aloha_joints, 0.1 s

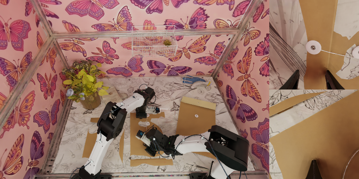R joints 60 98 38 6 1 -1, 186 20 17, 30 52 -80, 87 -50 0, 0. L joints -37 135 107 -57 -6 55, 390 39 20, 14 3 -99, -99 2 -14, 49. Camera -111 69 904, 63 1 -78, -1 -100 -2
[-0.642, 2.353, 1.863, -0.994, -0.104, 0.956, 0.52, 1.042, 1.718, 0.669, 0.109, 0.009, -0.015, 0.00]

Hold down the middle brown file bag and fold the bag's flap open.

[-0.621, 2.338, 1.920, -1.005, -0.130, 0.967, 0.52, 1.040, 1.746, 0.662, 0.118, 0.007, -0.018, 0.00]
